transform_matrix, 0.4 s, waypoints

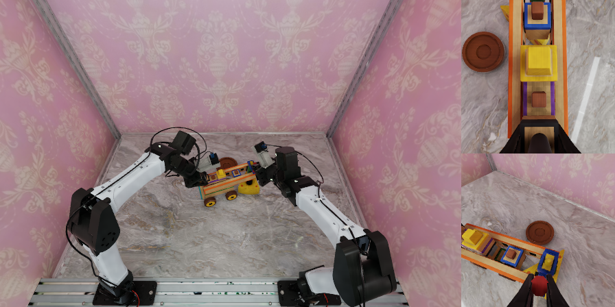R 384 -143 200, 68 51 -52, 60 -80 0, 14. L 351 53 158, 16 -47 -87, -95 -32 0, 31. Camera -114 -57 872, 64 1 -77, 0 -100 -1
right matrix: 0.416 0.601 0.682 0.384 0.318 -0.799 0.510 -0.143 0.852 0.005 -0.524 0.200; gripper: 0.014
left matrix: 0.278 -0.948 0.157 0.351 -0.824 -0.319 -0.468 0.053 0.494 0.001 -0.869 0.158; gripper: 0.031

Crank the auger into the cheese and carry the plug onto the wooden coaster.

right matrix: 0.391 0.643 0.658 0.383 0.325 -0.765 0.555 -0.126 0.861 -0.004 -0.509 0.201; gripper: 0.000
left matrix: 0.278 -0.950 0.146 0.349 -0.830 -0.313 -0.462 0.056 0.484 0.007 -0.875 0.154; gripper: 0.025
